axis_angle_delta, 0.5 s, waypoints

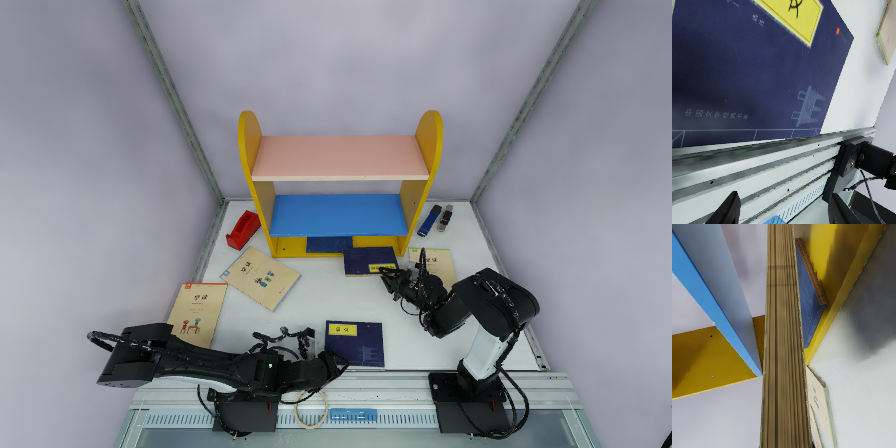R 322 -95 106, 72 68 -17, -22 -2 -98, 13. L 43 50 65, 27 -70 -66, 25 -61 75, 49. Camera -126 65 894, 64 -1 -77, 0 -100 1

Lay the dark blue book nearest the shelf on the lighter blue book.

right position: 4.9 5.5 0.2; rotation: 0.34 -0.93 -0.17 4.0; gripper: 0.0
left position: 0.2 0.5 -0.6; rotation: 0.92 -0.02 0.38 1.9; gripper: 5.0
